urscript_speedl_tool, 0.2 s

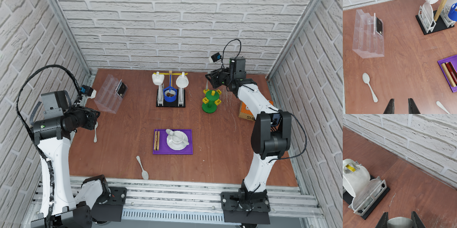R 182 708 681, -49 51 71, 82 0 57, 27. L -301 640 414, 22 70 68, 95 1 -32, 17. Camera 932, -1 84 54, 100 1 0

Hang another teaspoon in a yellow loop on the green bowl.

speedl(in_tool([-0.033, 0.001, 0.019, 0.00, 0.00, 0.00]), a=5) # right
rq_move(209) # right
speedl(in_tool([0.000, 0.000, 0.000, 0.00, 0.00, 0.00]), a=5) # left
rq_move(208) # left
